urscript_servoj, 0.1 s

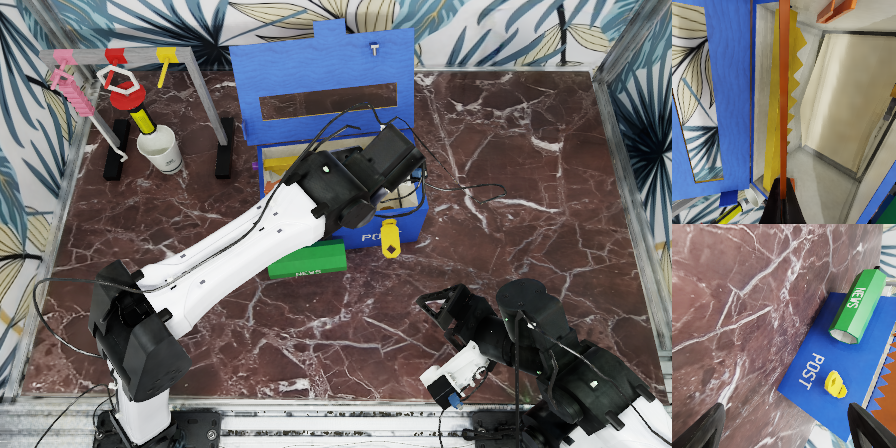R joints 34 35 24 -34 -15 -104, 162 -143 130, 41 60 -69, 41 55 73, 90. L joints -50 113 106 -57 -34 34, 373 4 206, 65 7 -76, -74 -19 -65, 3. Camera 3 1 867, 40 2 -92, 0 -100 -2
servoj([0.5975, 0.6061, 0.4262, -0.5989, -0.2542, -1.8116]) # right
rq_move(15) # right
servoj([-0.8747, 1.9743, 1.8525, -0.9948, -0.5869, 0.5994]) # left
rq_move(248) # left

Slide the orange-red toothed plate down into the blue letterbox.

rq_move(13) # right
servoj([-0.8720, 1.9715, 1.8208, -0.9588, -0.5810, 0.5996]) # left
rq_move(255) # left
